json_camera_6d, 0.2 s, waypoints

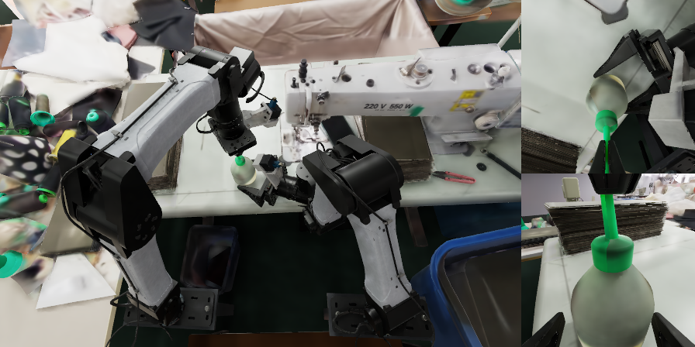R -32 4 736, -90 -26 36, 40 -82 41, 82. L -53 -52 648, 9 45 89, 50 75 -43, 4. Camera 693, -7 -45 -89
{"right": {"position": [-0.032, 0.004, 0.736], "rotation": [-0.189, -0.508, -0.840, 0.403, -0.821, 0.406], "gripper": 0.082}, "left": {"position": [-0.053, -0.052, 0.648], "rotation": [0.860, -0.483, 0.163, 0.502, 0.750, -0.431], "gripper": 0.004}}

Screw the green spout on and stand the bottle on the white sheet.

{"right": {"position": [0.016, 0.015, 0.713], "rotation": [-0.271, -0.525, -0.807, 0.400, -0.824, 0.401], "gripper": 0.087}, "left": {"position": [-0.083, -0.046, 0.616], "rotation": [0.866, -0.472, 0.166, 0.493, 0.752, -0.438], "gripper": 0.000}}
